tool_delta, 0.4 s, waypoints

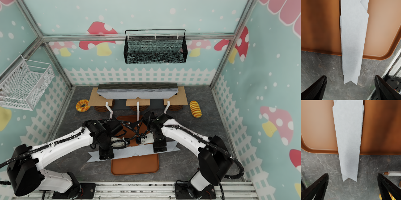R 44 793 340, 0 100 10, -14 -9 99, 86. L -215 792 301, -3 100 9, 15 10 -98, 86. Camera 894, 0 78 63, 100 0 0

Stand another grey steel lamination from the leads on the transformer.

R503493572511501499492 L495507572488500500492
